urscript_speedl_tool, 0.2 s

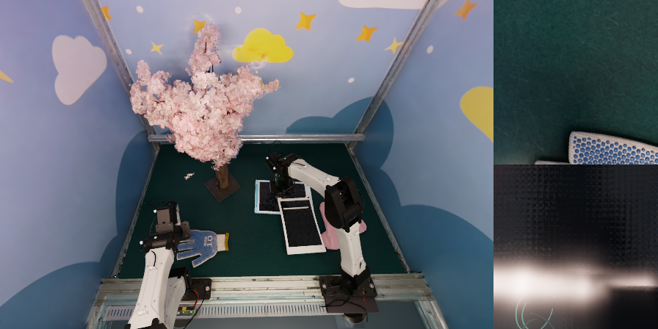R 162 832 489, 0 100 1, 100 0 3, 20. L -261 812 320, -11 86 50, 98 0 22, 16. Camera 892, 1 78 63, 100 -1 0

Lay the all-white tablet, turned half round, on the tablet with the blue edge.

speedl(in_tool([0.076, 0.083, 0.004, 0.02, 0.02, 0.70]), a=5) # right
rq_move(255) # right
speedl(in_tool([0.000, 0.000, 0.000, 0.00, 0.00, 0.00]), a=5) # left
rq_move(211) # left
